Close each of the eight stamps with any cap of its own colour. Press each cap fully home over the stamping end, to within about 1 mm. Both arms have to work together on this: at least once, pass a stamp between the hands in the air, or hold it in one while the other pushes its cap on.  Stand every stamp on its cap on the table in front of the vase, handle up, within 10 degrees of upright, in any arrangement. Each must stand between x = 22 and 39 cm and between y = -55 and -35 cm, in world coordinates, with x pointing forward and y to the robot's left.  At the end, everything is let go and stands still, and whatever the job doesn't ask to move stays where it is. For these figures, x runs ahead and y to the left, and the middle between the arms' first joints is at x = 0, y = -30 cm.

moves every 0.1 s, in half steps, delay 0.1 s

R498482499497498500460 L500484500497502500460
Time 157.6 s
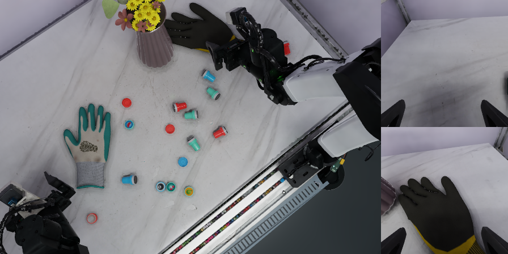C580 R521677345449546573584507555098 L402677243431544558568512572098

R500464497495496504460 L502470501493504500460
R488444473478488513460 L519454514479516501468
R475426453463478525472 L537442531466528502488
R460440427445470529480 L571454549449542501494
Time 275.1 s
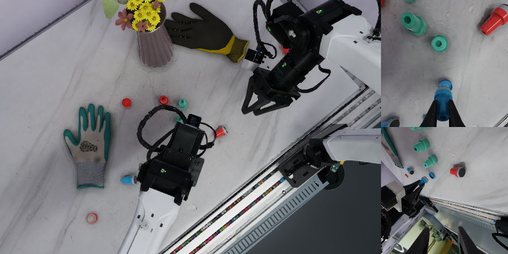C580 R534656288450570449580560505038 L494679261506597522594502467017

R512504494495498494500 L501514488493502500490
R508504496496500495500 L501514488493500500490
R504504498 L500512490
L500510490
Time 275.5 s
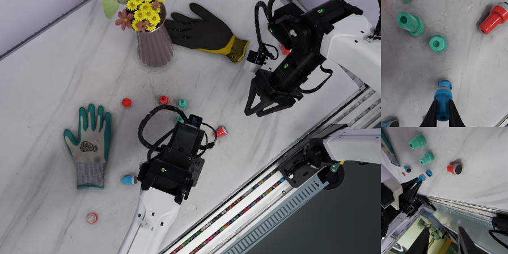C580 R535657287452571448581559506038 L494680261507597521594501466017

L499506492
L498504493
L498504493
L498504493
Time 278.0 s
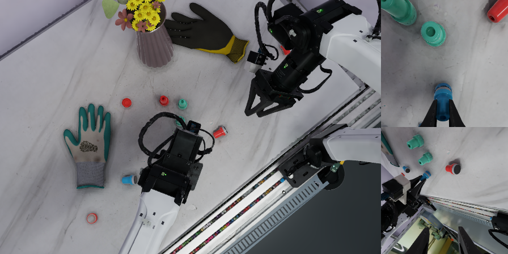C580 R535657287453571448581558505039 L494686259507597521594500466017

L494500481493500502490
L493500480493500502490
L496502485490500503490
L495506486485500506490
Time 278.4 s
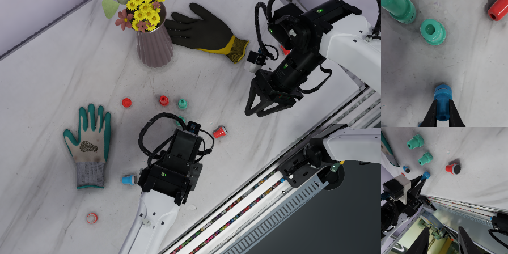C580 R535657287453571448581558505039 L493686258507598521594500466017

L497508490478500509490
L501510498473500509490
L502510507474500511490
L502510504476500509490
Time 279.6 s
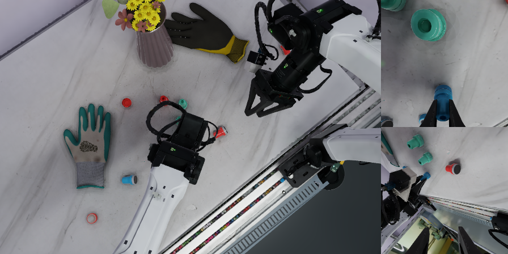C580 R535657287453571448581558505039 L493686258501600503594500465017

L500508503
L500508503
L500508503
L502508501
L502508501
L500508500
L500508500
L498508499
L498506499
R505500496 L498480499
R509498494502498501500 L500450500
R520498490503496502500 L500452503
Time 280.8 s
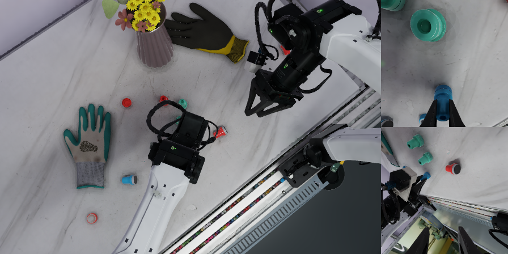C580 R536657287452571448581558504039 L493686257500600501594500466017

R526494485506494502500 L501456506
R533488480508490503500 L502466507507500498490
R535484474510486503500 L502470507507500498490
R535482474513484502500 L504470511510500497490
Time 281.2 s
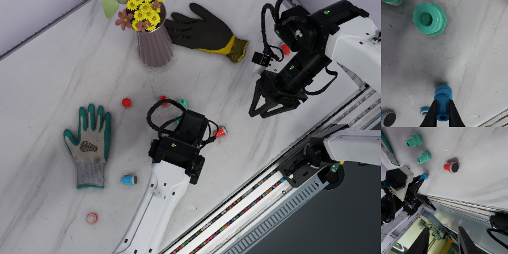C580 R538657286451570449580560505039 L493684257499600499594500466017

R535482474514480501500 L503470512510500497490
R530480477519478502500 L504448515510508497490
R526478479519476502500 L504426518510516497490
R515474486520476503500 L511414548511552498490
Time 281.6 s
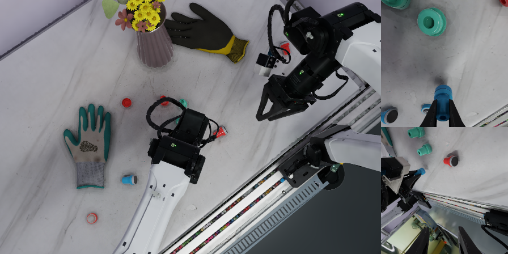C580 R541654283452572450577562514039 L493681258500600500594500465017

R506470492522476504500 L514416574510586500490
R496470502522476504500 L518444596509612504490
R488472503522476504500 L515486602504626511490
R482476507520480503500 L508532596498632519490
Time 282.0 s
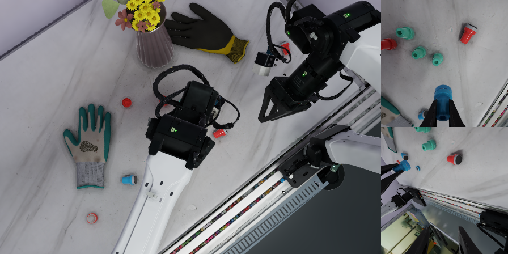C580 R541651283454574451574563525039 L498663273505599513575505434017

R480480510517484500500 L505548596499634522490
R477486517516488499500 L502580580497624520490
R473490522514492501500 L500606566497614518490
R476494522513494500500 L494616531491580516490
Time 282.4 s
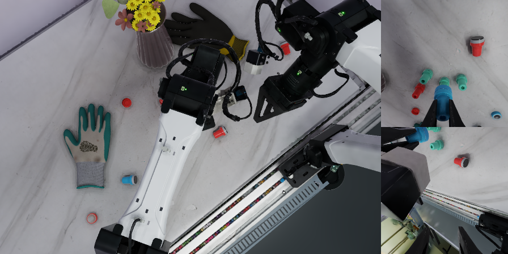C580 R537649283456576451570562534039 L501668290505599513525511404017

R480494520513496500500 L491608516486552512490
R487494518511496498500 L493572510492528507490
R494494515510498500500 L493544510496516505490
R496494512510498500500 L493526510499508502490
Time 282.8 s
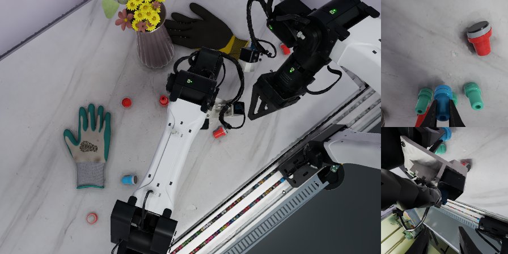C580 R535649284457576452570562536039 L501681291503600506499506400017

R497494510510498500500 L493524510499506502490
R499494512510498500500 L494530508
R497494510508498499500 L492540507496504502490
R498496509508498499500 L492546504493502502490
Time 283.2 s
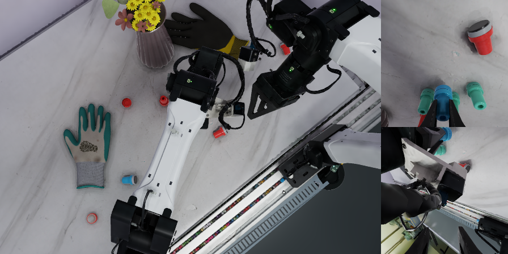C580 R535649285457577453570562537039 L501681292503600507497507400017

R498498506506498499500 L492552501492502504490
L493544502493502502515
L495532504496502502515
L495520504499500502512
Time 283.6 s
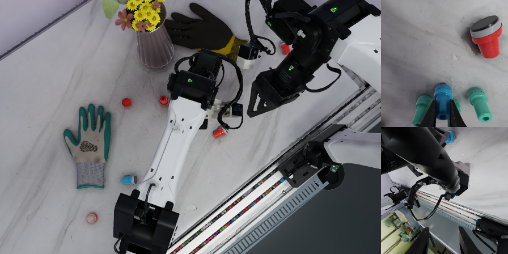C580 R534648286458578454569560539039 L501685292502600504496504400024

L496514505
L495490504499500502517
L495468504499500502517
L491448496497476500509
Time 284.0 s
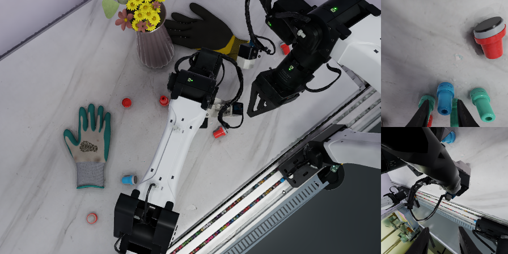C580 R534648286458579455569560540039 L501683293502600506496506400042

L483444482494452501500
L467464457490418500500
L453474442490394500500
L442474431496376499500
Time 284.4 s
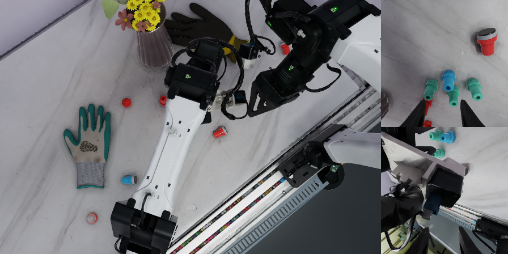C580 R534648286458579455569560540039 L500676291501600506518506402046

L441456445510368497500
R486504492496490505491 L445454456520362497500
R469508484492478507491 L446464462522360497500
R433520469485462514495 L447480460521360496500
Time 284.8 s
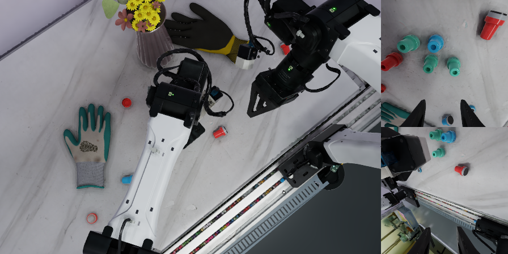C580 R534649285459578453569560541033 L491671278497600503571504429046

R403526459480452523500 L446490459519360494500
R385530450477448530500 L444494458519360494500
R377528450475448536500 L444492458522360494500
R376524451473452542500 L443494457524360495500
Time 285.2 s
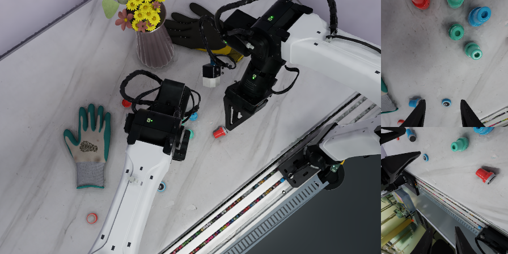C580 R520655279471571436554568550030 L483671268495600505599506488046

R375524450472452544500 L444496455524360495500
R405514460474462541500 L441502455522360494500
R433506472477470537500 L439506454522360494500
R469494484482482527500 L438514453523360493500
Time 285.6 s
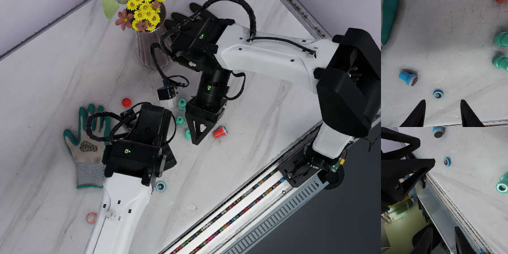C580 R502661272479558421530580551030 L475670259492599508586502551046

R489488492487492518500 L439518451523360493500
R502488491488496509500 L446530459525360494500
R506490492490500503500 L451538468525360494500
R506492492490500500500 L465546483515394496500
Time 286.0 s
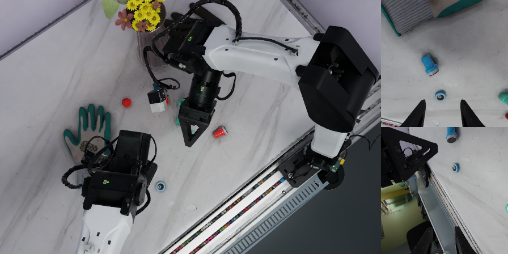C580 R499661271478554419519584550030 L467674250490599510535494593046

R505492494490500500500 L474548495506428499500
R506494495493500500500 L482532507503458502500
R504498495 L486526502499476504500
L488520496498486506500
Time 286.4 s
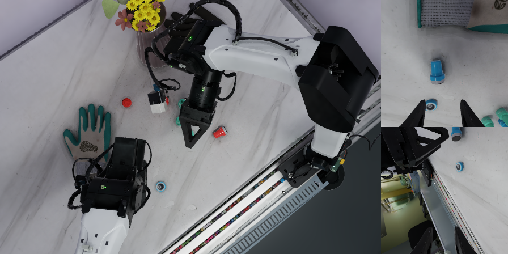C580 R499659270478551417518586548030 L465678250489599511501489599046

L486516492498492506500
R503504500 L487516490498494506500
R502504501 L488516489495496506500
L488514489495496506500
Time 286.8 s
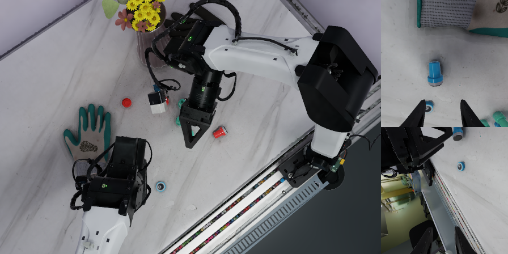C580 R499659270478550417518586547030 L465679251488599512497488599046

L492508494
L495506494
L498504496
hold
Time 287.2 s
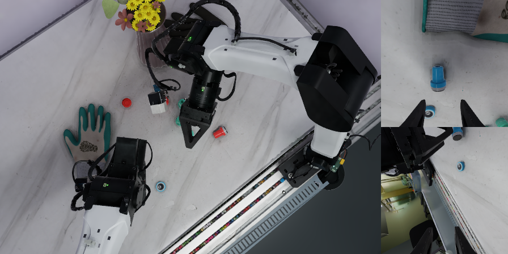C580 R499659270478550416518586547030 L464681250485598510496489599046

hold
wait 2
L498522496491500498500
L495544494483498500500
L494560495479496501500
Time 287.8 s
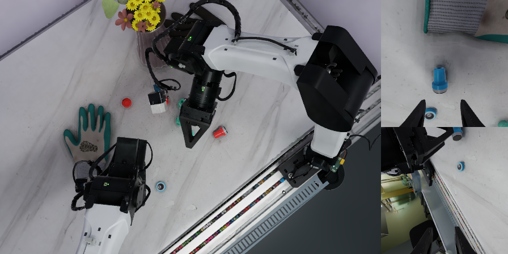C580 R499659270478550416518586547030 L463683249485599507496492600046

L496558499480498500500
L498530509491498498500
L501504516
L501496516
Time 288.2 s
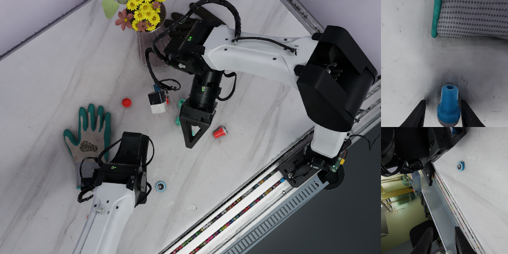C580 R499659270478550416519586547030 L462692246484599495495504600046

L503496512
L503496512
L503496512
R513494500500498500507 L502496511503500500466
R526486499499498502507 L503496510501500498466
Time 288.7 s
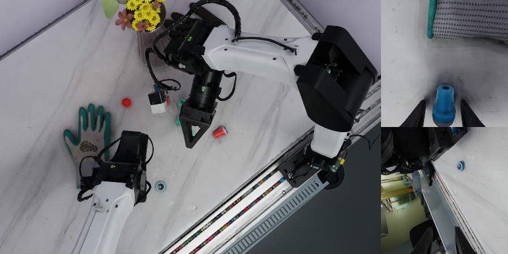C580 R499659270478550416519586547031 L462692248484599496494503600039

R522474497497488508500 L502496504501500498481
R514460495495478516500 L502498501501500498489
R476466492496474522500 L504474498498500499489
R444482491496474522500 L505448496498500499489
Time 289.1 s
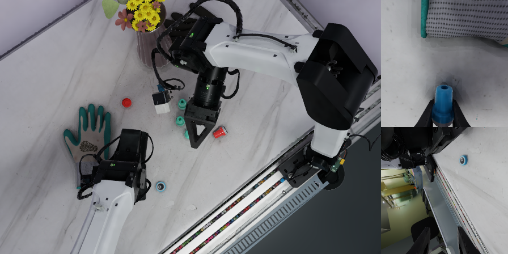C580 R502658270480548415517587545037 L462691249484599497494502600024

R428504483494478518500 L518426499511536498490
R422514474492480514500 L530414497522572497490
R429518464493488512500 L544420495532606501490
R435518460493492512500 L557436498537626508490
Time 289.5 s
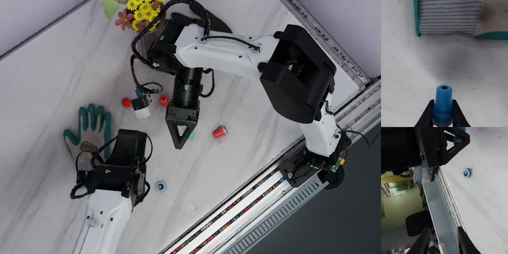C580 R491660269488545412504589545037 L464682250485599506510495599024

R454512458494498511500 L562460504540634517490
R461508463497500510500 L563470513543636525490
R473500477498504509500 L562468524551634536490
R481498486498504506500 L562464534557632543490
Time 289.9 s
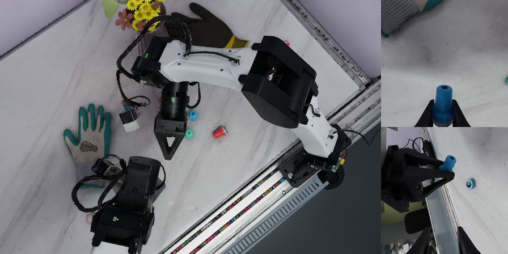C580 R486664263490544411501590544037 L472676246491595530566484573024

R486492492498504506500 L559460538563628553490
R486488495498502506500 L555458539567622561490
R489488494498502506500 L541460539561598556490
R490486493498502506500 L528460539555576547490
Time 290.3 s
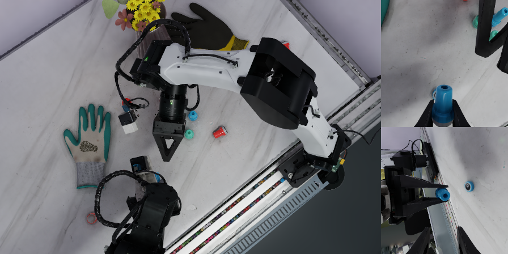C580 R486665263489544411501590544037 L481675246499584554598491516024

R490488493498502506500 L515460539541546531490
R494488495 L509464532531528519490
R497490498 L508466526526514509490
R498490499 L506472519519508504490
